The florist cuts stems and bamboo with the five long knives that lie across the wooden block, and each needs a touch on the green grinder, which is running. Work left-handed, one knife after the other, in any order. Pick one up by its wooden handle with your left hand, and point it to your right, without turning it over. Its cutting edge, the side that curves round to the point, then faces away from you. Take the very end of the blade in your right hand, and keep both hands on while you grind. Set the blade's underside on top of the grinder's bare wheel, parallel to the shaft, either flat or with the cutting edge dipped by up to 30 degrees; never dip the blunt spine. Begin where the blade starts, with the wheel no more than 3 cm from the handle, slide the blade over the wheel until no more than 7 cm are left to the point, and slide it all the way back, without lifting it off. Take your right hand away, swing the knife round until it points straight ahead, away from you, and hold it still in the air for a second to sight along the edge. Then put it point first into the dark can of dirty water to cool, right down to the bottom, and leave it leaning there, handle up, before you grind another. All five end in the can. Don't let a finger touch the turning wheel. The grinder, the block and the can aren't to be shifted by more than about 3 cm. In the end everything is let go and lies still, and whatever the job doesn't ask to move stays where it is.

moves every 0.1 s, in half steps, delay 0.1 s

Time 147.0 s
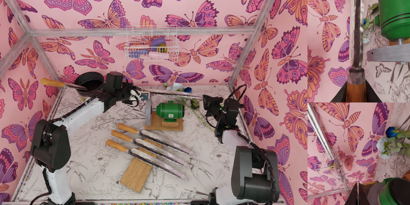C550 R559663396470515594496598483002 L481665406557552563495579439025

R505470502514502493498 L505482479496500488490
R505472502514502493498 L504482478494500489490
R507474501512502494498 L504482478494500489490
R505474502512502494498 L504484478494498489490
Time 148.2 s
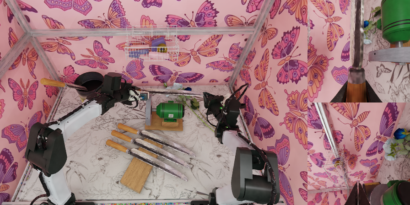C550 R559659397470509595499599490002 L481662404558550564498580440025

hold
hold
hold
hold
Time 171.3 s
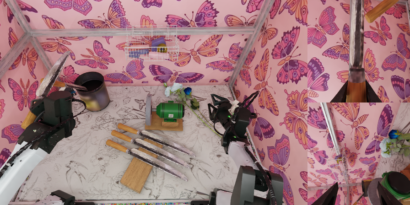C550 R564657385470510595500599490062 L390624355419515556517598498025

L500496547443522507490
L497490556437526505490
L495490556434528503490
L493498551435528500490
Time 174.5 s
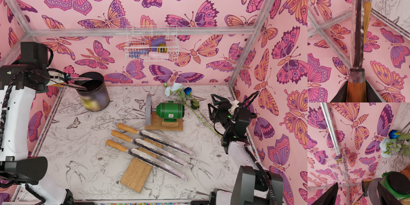C550 R564657385470510595500599490062 L382619378437558553510573432025

hold
hold
hold
hold
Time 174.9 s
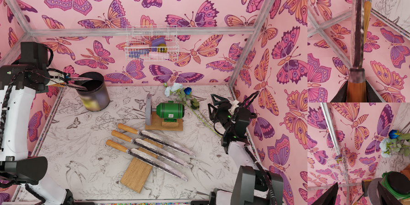C550 R564657385470510595500599490062 L382619378437558553510573432025

hold
hold
hold
hold
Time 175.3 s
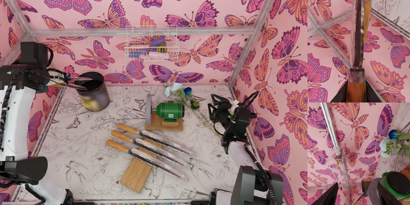C550 R564657385470510595500599490062 L382619378437558553510573432025

hold
hold
hold
hold
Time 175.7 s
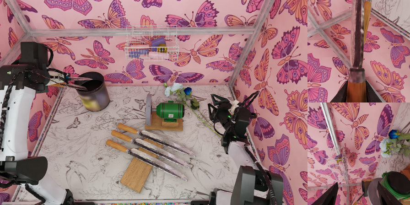C550 R564657385470510595500599490062 L382619378437558553510573432025

hold
hold
hold
hold
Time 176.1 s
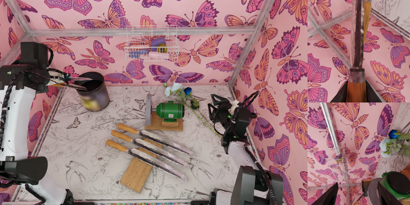C550 R564657385470510595500599490062 L382619378437558552510573432025

hold
hold
hold
hold
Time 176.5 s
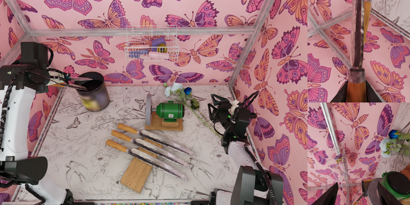C550 R564657385470510595500599490062 L382619378437558552510573432025

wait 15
L507510517497502506490
L512520532492504511490
L522536556485508519490
L530552579479512524490
L536574596475516526490
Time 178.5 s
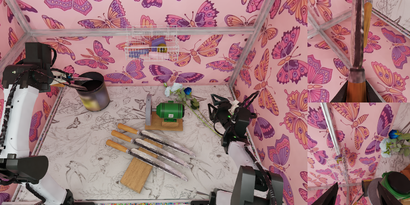C550 R564657385470510595500599490062 L383621381436556552507572431025

L538584600473518525490
L534586591476518524490
L533582584482518523490
L526574568486514521490
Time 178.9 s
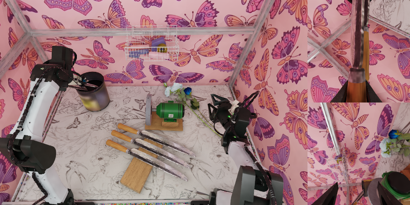C550 R564657385470510595500599490062 L389635396435556551494563423025

L521566557489512517490
L514558545489510514490
L511554535490510512490
L508548523488508508490
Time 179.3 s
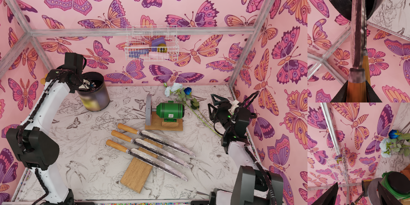C550 R564657385470510595500599490062 L391646403436556553487560421025

L507546519488506506490
L507534514489506506490
L506526508489506506490
L505520504489506506490
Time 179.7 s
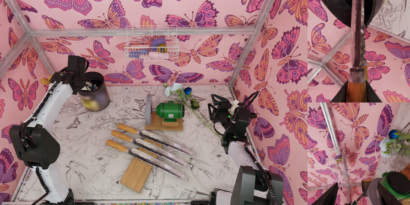C550 R564657385470510595500599490062 L392650406436555553485559420025

L506516503491504505490
L506516503491504505490
L505518502490504503490
L505518502490504503490
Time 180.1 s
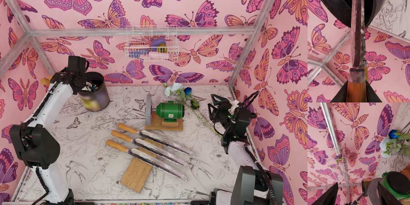C550 R564657385470510595500599490062 L392650406436555553485559420025

L504516500490504503490
L504510498494502501490
L504504498
L504504498
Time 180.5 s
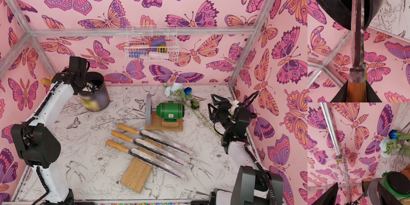C550 R564657385470510595500599490062 L392652406436556552483557419025

L503504496
L503504496
L503504496
L503504496
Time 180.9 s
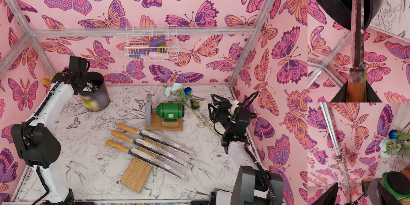C550 R564657385470510595500599490062 L392651406436556552483557419025

L503504496
L503504496
L501504497
L501506497
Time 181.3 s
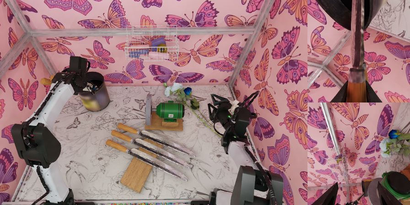C550 R564657385470510595500599490062 L392651406435556552483557419025

L499506498
L499506498
L501506497
L501506497
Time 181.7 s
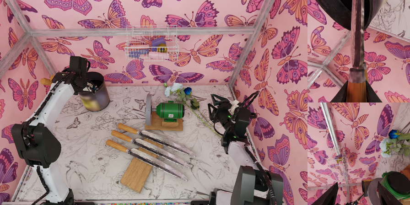C550 R564657385470510595500599490062 L392651406435556552483556419025

L501504497
L499506498
L501506497
L501504497
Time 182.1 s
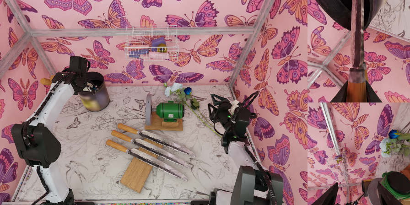C550 R564657385470510595500599490062 L392651406435556552483556419025

L499504498
L499504498
L499504498
L501504497
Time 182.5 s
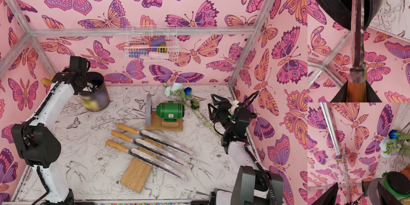C550 R564657385470510595500599490062 L392651406435556552483556419025

L501504497
L499504498
L499504498
L501504497
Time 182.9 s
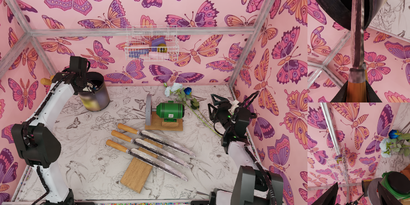C550 R564657385470510595500599490062 L392651406435556552483556419025

L501504497
L499504498
L499504498
L500504500
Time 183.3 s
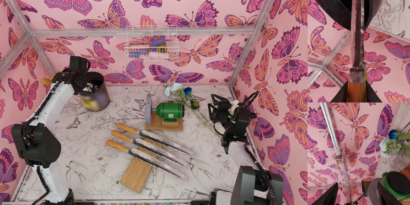C550 R564657385470510595500599490062 L392651406435556552483556419025

L502504499
hold
hold
hold
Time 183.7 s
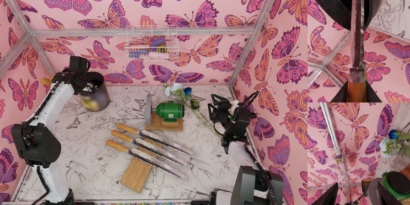C550 R564657385470510595500599490062 L392651406435556552484556419025

hold
hold
hold
hold
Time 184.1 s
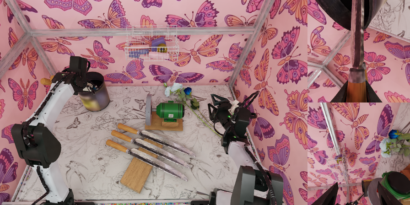C550 R564657385470510595500599490062 L392651406435556552484556419025

hold
hold
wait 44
R500498504498500501500 L500500500498500501540
R499496507494500501500 L500500500498500501540
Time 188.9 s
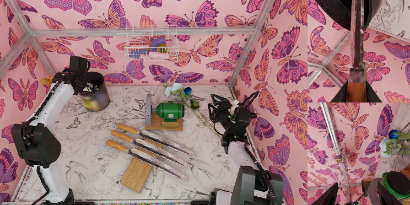C550 R564657385470510595500599490062 L392652406436556552483556419028

R500496509489500501500 L509488495503500501540
R500492513487500500500 L515462499515496499511
R499488516487500500500 L539450489519500493505
R499490516486500498500 L560442478521502484500
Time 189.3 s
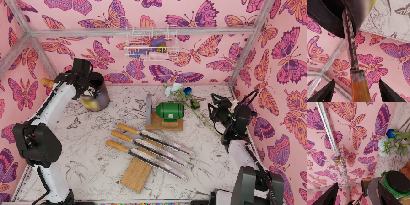C550 R564657386470513594499599486062 L396656403438561549479547414072

R500496513484500499500 L595452471525514465500
R503500514484500499500 L618460466529526447500
R501506511486500498500 L629476462528536432500
R500508509490500498500 L633488469528540424500
